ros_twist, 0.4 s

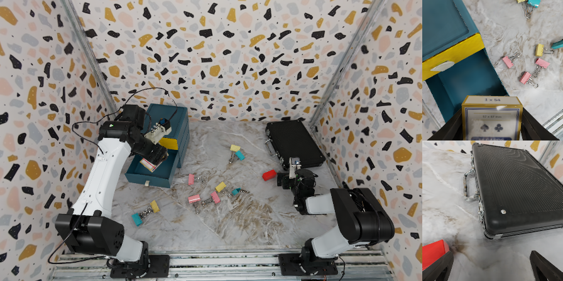R 365 -323 60, 88 -13 -47, -6 -98 17, 89. L 318 248 265, 39 -27 -88, -59 -80 -2, 59. Camera -147 76 874, 66 -3 -75, -1 -100 3

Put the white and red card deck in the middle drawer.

right_twist: {linear: {x: 0.000, y: 0.000, z: 0.000}, angular: {x: 0.00, y: 0.00, z: 0.00}}
right_gripper: {position: 0.089}
left_twist: {linear: {x: 0.047, y: 0.074, z: -0.064}, angular: {x: -0.11, y: -0.08, z: 0.47}}
left_gripper: {position: 0.018}
